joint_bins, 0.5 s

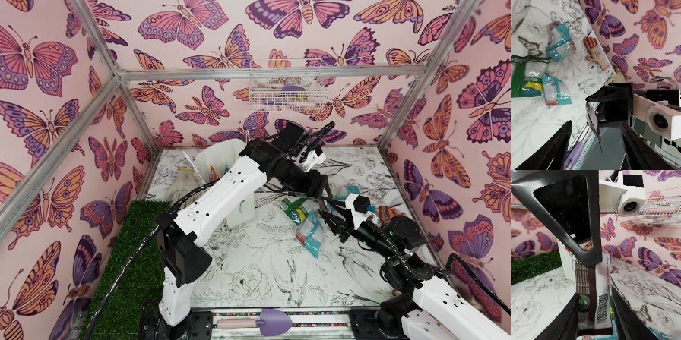R joints 19 45 18 24 -29 -4, 257 -132 246, 68 73 -4, 74 -68 4, 41. L joints -45 116 124 -65 36 -21, 272 -105 288, -9 -73 -68, -54 -53 65, 65. Camera -52 69 798, 64 0 -77, -1 -100 -1

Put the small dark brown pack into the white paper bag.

128 128 128 127 128 128 99 126 130 127 132 127 126 121
